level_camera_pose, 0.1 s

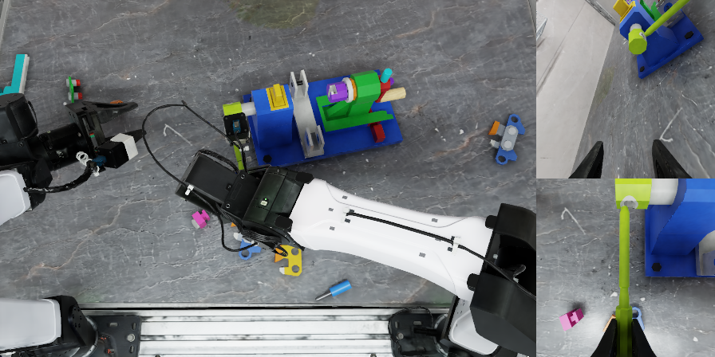R -29 703 231, -13 85 51, 97 1 23, 13. L -215 697 335, 79 31 53, 14 74 -65, 45. Camera 815, 1 95 32, 100 -1 0
R493676308487585551597501523013 L446674334579531553514574435045

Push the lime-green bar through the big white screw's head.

R493676308488585551597500522000
